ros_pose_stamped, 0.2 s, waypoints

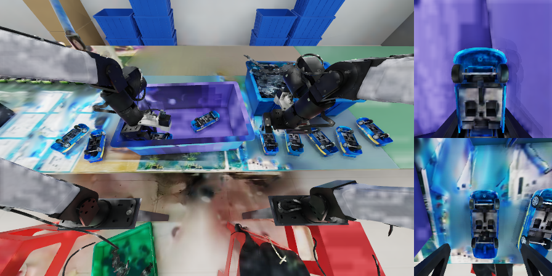R 246 -257 92, 25 -1 -97, -3 -100 0, 92. L 238 197 63, -13 -24 -96, -99 12 10, 50. Camera -23 -1 458, 55 -1 -84, -2 -100 1
right_pose: {position: {x: 0.2463, y: -0.2572, z: 0.0925}, orientation: {x: 0.992, y: -0.015, z: 0.127, w: 0.002}}
right_gripper: {position: 0.0920}
left_pose: {position: {x: 0.2382, y: 0.1974, z: 0.0629}, orientation: {x: 0.663, y: -0.736, z: 0.046, w: 0.130}}
left_gripper: {position: 0.0500}

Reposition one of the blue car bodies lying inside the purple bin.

right_pose: {position: {x: 0.2466, y: -0.2572, z: 0.0927}, orientation: {x: 0.992, y: -0.015, z: 0.127, w: 0.002}}
left_pose: {position: {x: 0.2421, y: 0.1965, z: 0.0495}, orientation: {x: 0.671, y: -0.729, z: 0.046, w: 0.127}}
left_gripper: {position: 0.0359}
